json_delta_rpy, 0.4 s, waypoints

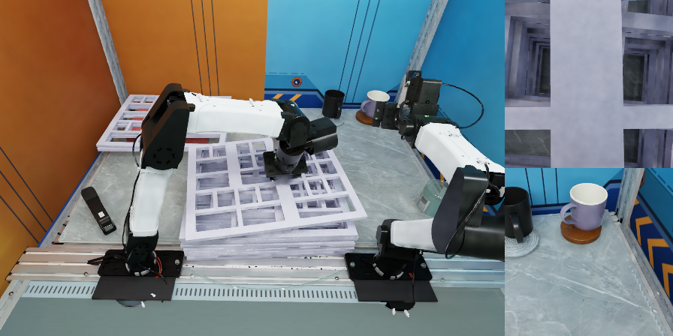R 334 -369 242, 89 -23 -39, -23 -97 4, 93. L 200 -42 128, 46 5 -89, 15 -99 3, 32. Camera -385 33 676, 74 0 -67, 1 -100 1

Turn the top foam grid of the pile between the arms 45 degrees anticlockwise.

{"right": {"position": {"x": 0.0, "y": 0.1, "z": 0.1}, "rotation": {"roll": 0.0, "pitch": -0.1, "yaw": 0.1}}, "left": {"position": {"x": 20.2, "y": 18.9, "z": -1.3}, "rotation": {"roll": 1.9, "pitch": 0.5, "yaw": 19.4}, "grip": 0.00}}
